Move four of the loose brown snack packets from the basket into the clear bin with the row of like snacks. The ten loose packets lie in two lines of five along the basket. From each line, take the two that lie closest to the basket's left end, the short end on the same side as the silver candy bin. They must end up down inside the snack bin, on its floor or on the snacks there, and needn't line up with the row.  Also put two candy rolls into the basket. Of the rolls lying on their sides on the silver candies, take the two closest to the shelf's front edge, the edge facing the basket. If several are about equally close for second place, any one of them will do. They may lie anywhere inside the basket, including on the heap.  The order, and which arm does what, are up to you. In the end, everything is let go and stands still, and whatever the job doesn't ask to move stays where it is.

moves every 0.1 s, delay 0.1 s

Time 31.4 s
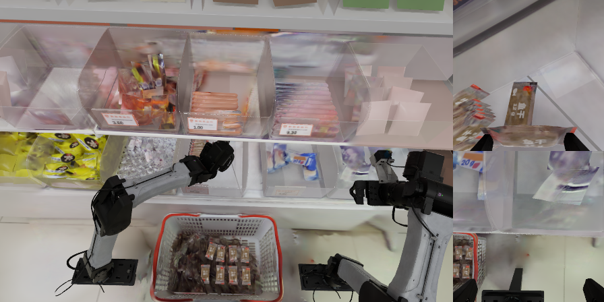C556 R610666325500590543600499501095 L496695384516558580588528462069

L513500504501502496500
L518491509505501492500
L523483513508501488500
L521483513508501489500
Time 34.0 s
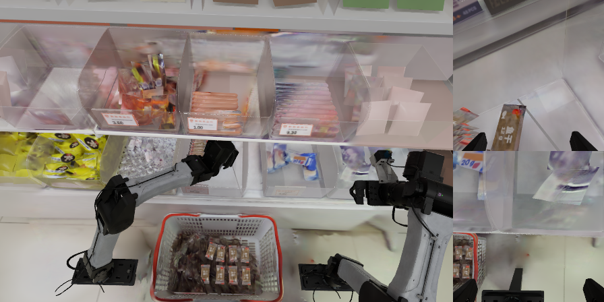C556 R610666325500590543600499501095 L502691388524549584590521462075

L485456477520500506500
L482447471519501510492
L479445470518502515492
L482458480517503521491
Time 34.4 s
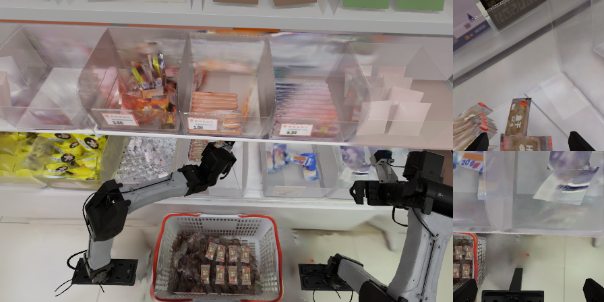C556 R610666325500590543600499501095 L500686380523540589585536462070

L486475490516504525500
L487483498517506528500
L486483501518508529500
L479474500519509529500
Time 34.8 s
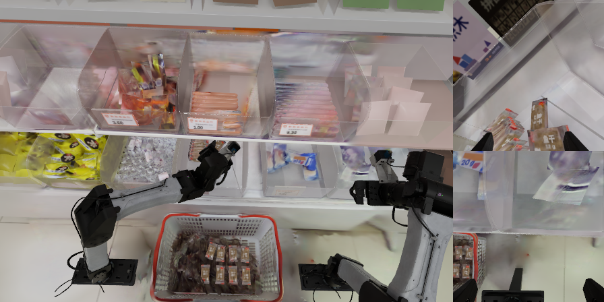C556 R610666325500590543600499501095 L498680377522532592570561462063

L472463498520510527500
L467455485515508520500
L466454473510505514500
L474460463504502504500
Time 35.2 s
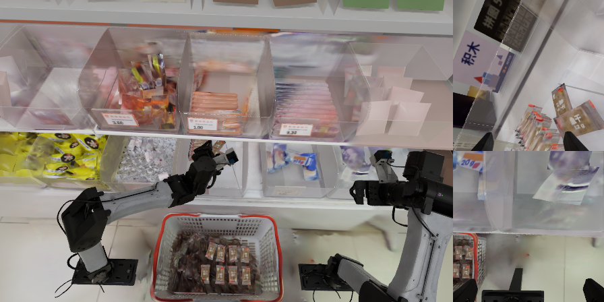C556 R610666325500590543600499501095 L491676374523526594546582466063

L478471460499499499500
L481486455495496496500
L477497454491494494500
L468503449486491489500
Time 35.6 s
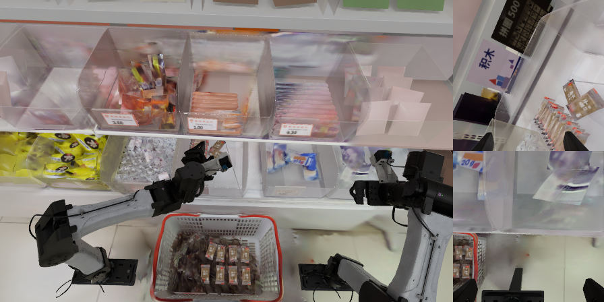C556 R610666325500590543600499501095 L487665362526524594546582466063

L461503446482489485500
L450503447476486479500
L441504450471484475500
L432503453466480471500
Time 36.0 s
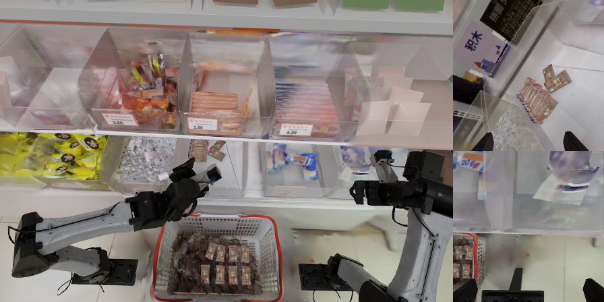C556 R610666325500590543600499501095 L479664346526537589558568455063

L428503452462478467500
L425506460460476466500
L423512469459476467500
L434526484464476471500
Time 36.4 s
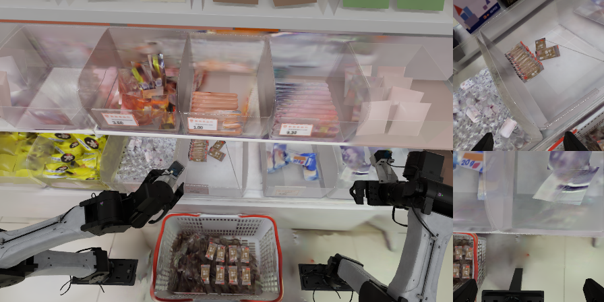C556 R610666325500590543600499501095 L459661335526557578583528452063

L450537491470479474500
L473549504475486482500
L486554517478491488500
L497541524483495492500
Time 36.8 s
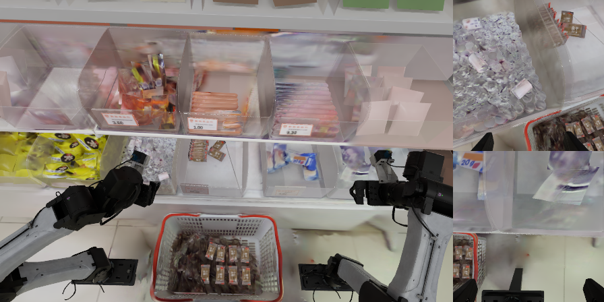C556 R610666325500590543600499501095 L442670336523572566595497470063

L504528525487498494500
L506517521491499495500
L503512520492498496500
L506506516493496494500
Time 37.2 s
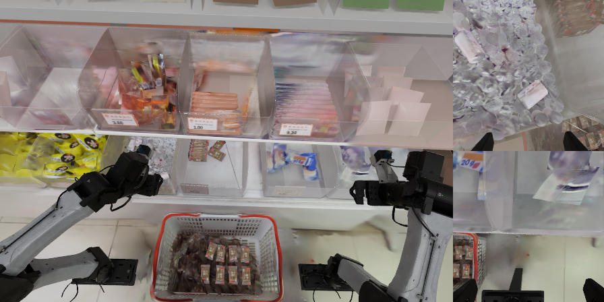C556 R610666325500590543600499501095 L441682345521581554597490477063

L509503514493495494500
L508507508495496495500
L505511504497497497500
L500508500499497498500
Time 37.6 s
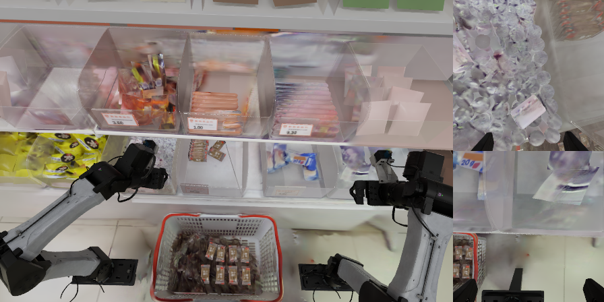C556 R610666325500590543600499501095 L444685349523584549597486480063

L498507499499497499500
L497506498499497500500
L497505498
L497506498
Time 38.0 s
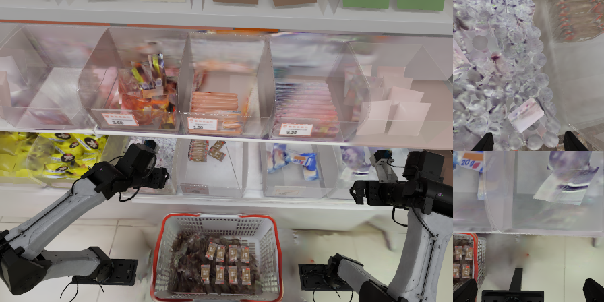C556 R610666325500590543600499501095 L444685350523584549597485480063

L496506498
L496505498
L497502499
L498500500
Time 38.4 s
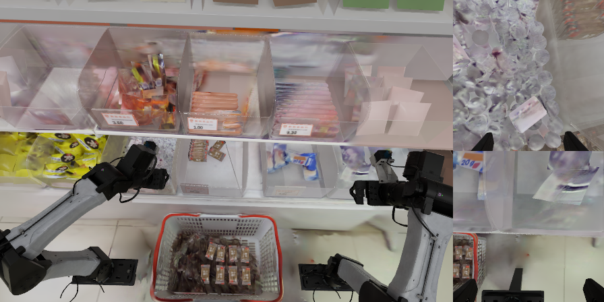C556 R610666325500590543600499501095 L444687349523585548597484482063

L498499500
L498499499
L498499499
hold
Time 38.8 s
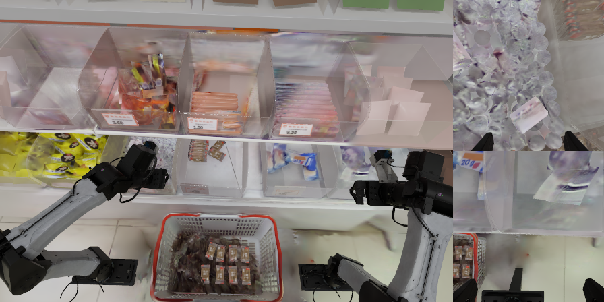C556 R610666325500590543600499501095 L444687349522584549597485483063

hold
hold
hold
hold
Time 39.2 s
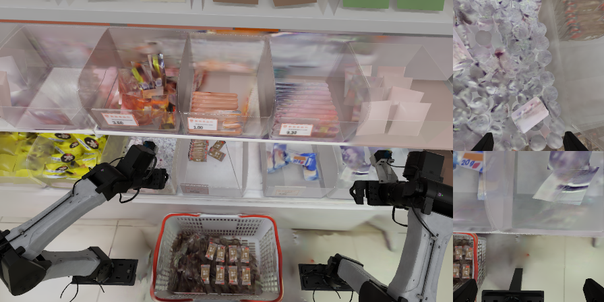C556 R610666325500590543600499501095 L444687349522584549597485483063

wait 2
L501499504
L501498508501499500500
L502499510
L503500512
L504502513499499500500
L505503514
L506505512498500500500
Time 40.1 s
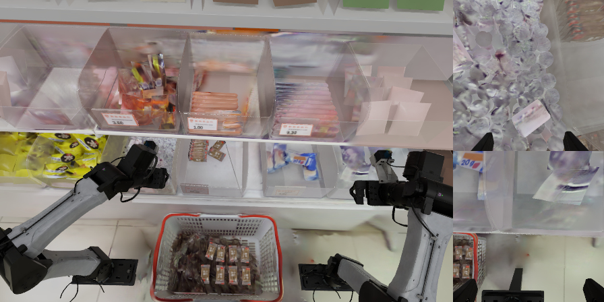C556 R610666325500590543600499501095 L444688350521585549598485484063

L507506511498500500500
L507509509496500500500
L507512508495501500500
L506512506495501500500
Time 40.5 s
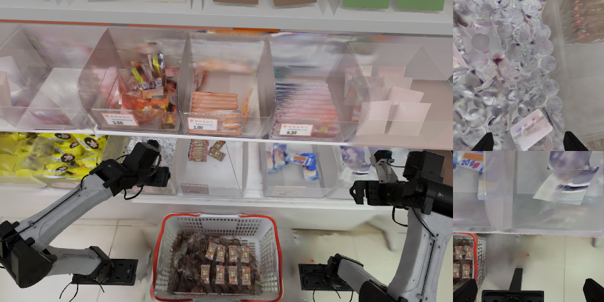C556 R610666325500590543600499501095 L445690352519586547598487484063

L505511504495501500500
L505508502496500499500
L504507501496500499500
L504506500496501499500
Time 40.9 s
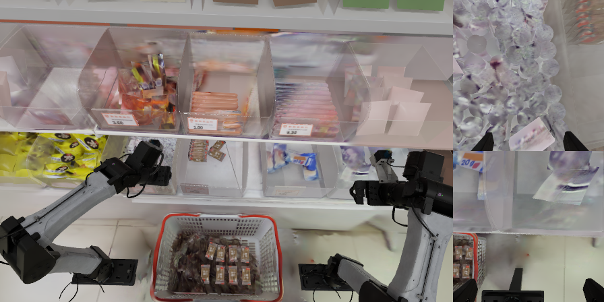C556 R610666325500590543600499501095 L445692354518587546598487485063

L504506500496501499500
L504506500496501499500
L504506500496501500500
L503505500497501500500
L501503499
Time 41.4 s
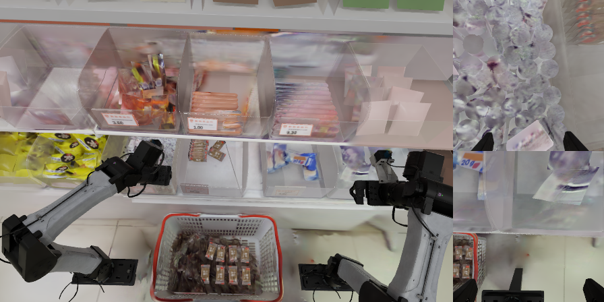C556 R610666325500590543600499501095 L446692354519587545598486485063

L500502498
L499501498
L499501498
L499501498
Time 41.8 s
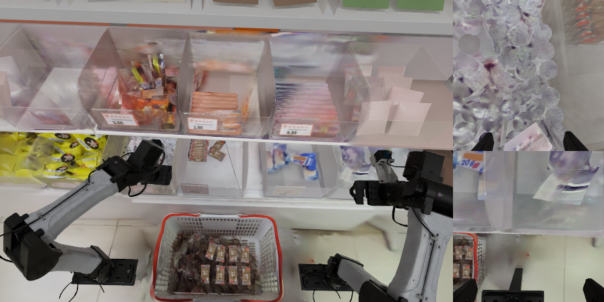C556 R610666325500590543600499501095 L446693354520587544598486485063

L499501498
L499501498
L499501498
L499501498
hold
L500500499500500500460
L500500499500500500460
L499500499500500501468
L499500500500500501473
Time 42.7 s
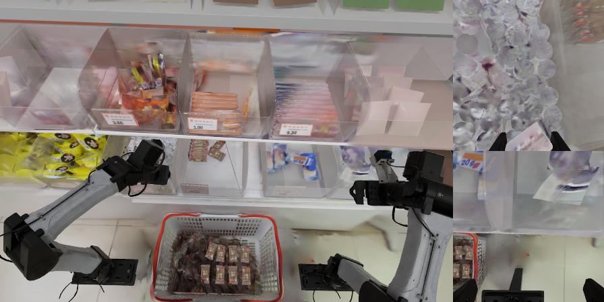C556 R610666325500590543600499501095 L446693354520588544598485485040

L499500500500500501473
L499500500500500501473
hold
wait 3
L498494500502499500490
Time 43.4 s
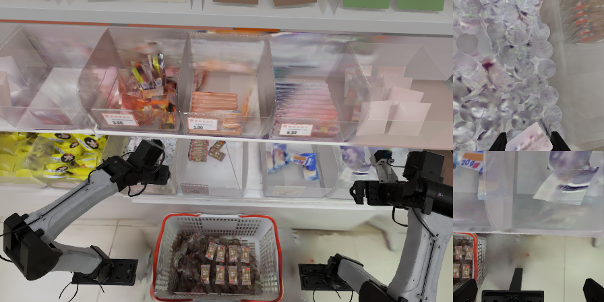C556 R610666325500590543600499501095 L446693354520588544598486484040

L496488499504499499490
L495482498506499499490
L494477496508499498490
L494477494508499497490
L495478493507499496490
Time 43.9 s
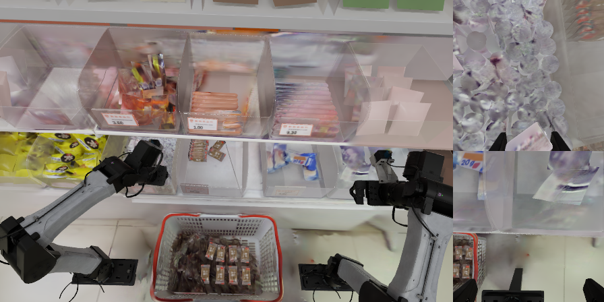C556 R610666325500590543600499501095 L444690352519588544598487484040

L499485494507500496490
L500492495505500497490
L502495498505500497490
L502496501504499497490
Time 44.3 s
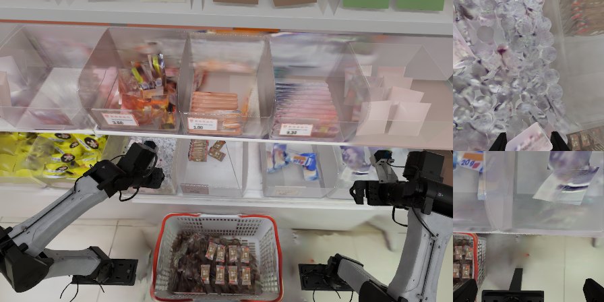C556 R610666325500590543600499501095 L443688349520586546598486483040

L502496501504499497490
L502496501503499497490
L502496501503499497490
L502496501503499497490
L502497501503499497490
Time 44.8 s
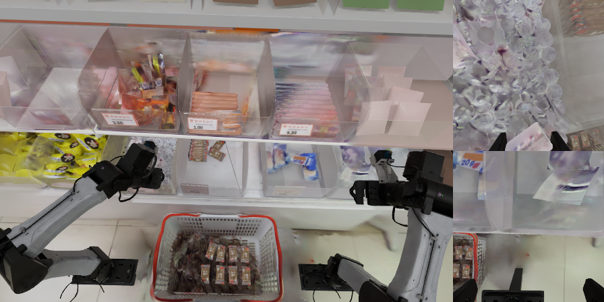C556 R610666325500590543600499501095 L443687349520586547598486483040

L502497501502499498490
L502498501
L502499502
L502499502
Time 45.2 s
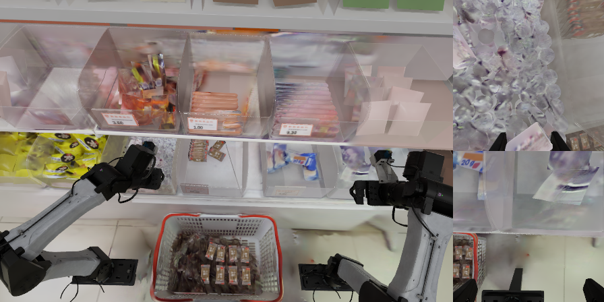C556 R610666325500590543600499501095 L443687349521585549597486482040

L502499501
L502499501
L502499501
L501499501
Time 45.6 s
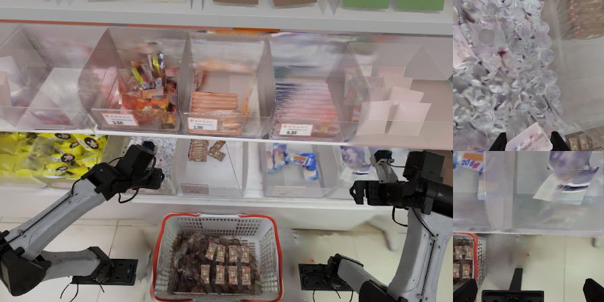C556 R610666325500590543600499501095 L443687349521585549597485483040

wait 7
L501493507502500500490
L500486514504501501490
L501480519511500501490
L500476521517501501490
L497481515519500502490
